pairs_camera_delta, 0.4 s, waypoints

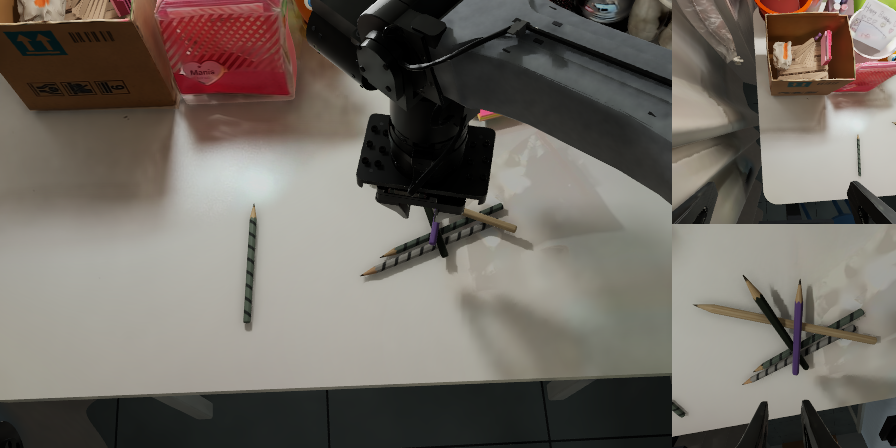R 78 -15 678, 7 47 88, 98 16 -16, 26. L -326 -114 493, 8 -13 99, 100 1 -8, 95. Camera 709, -6 -35 -93

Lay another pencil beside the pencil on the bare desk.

R: position x=+11 y=-4 z=-5 rotation rx=+0.0 ry=-1.4 rz=+0.8 grip=+1
